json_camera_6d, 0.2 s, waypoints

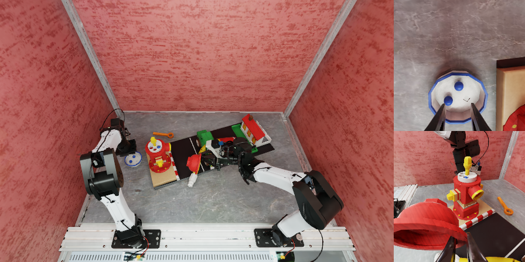R 19 113 791, -97 -3 24, 17 -76 62, 13. L -357 120 957, -1 45 89, 96 -23 13, 30. Camera 886, 1 -63 -78
{"right": {"position": [0.019, 0.113, 0.791], "rotation": [-0.164, -0.647, -0.745, 0.174, -0.762, 0.624], "gripper": 0.013}, "left": {"position": [-0.357, 0.120, 0.957], "rotation": [-0.264, -0.862, 0.433, 0.964, -0.230, 0.131], "gripper": 0.030}}

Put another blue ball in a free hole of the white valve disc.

{"right": {"position": [0.019, 0.113, 0.791], "rotation": [-0.165, -0.647, -0.745, 0.173, -0.762, 0.624], "gripper": 0.000}, "left": {"position": [-0.356, 0.132, 0.977], "rotation": [-0.266, -0.861, 0.433, 0.964, -0.232, 0.132], "gripper": 0.030}}
